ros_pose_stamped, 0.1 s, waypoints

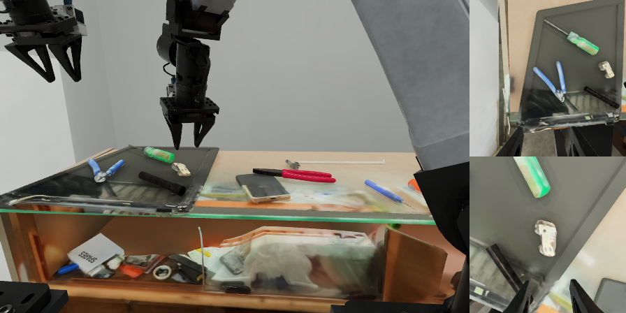R 360 86 92, 24 19 -95, 55 -83 -2, 42. L 311 299 229, 41 0 -91, 0 -100 0, 49. Camera -140 -53 205, 96 7 -27, 7 -100 -1
right_pose: {position: {x: 0.3597, y: 0.0860, z: 0.0921}, orientation: {x: -0.946, y: -0.284, z: -0.145, w: 0.057}}
right_gripper: {position: 0.0419}
left_pose: {position: {x: 0.3108, y: 0.2990, z: 0.2289}, orientation: {x: 0.978, y: 0.001, z: 0.208, w: 0.002}}
left_gripper: {position: 0.0489}

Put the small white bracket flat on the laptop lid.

right_pose: {position: {x: 0.3283, y: 0.0191, z: 0.1497}, orientation: {x: -0.951, y: -0.255, z: -0.170, w: 0.051}}
right_gripper: {position: 0.0434}
left_pose: {position: {x: 0.3114, y: 0.2984, z: 0.2290}, orientation: {x: 0.978, y: 0.002, z: 0.208, w: 0.000}}
left_gripper: {position: 0.0480}
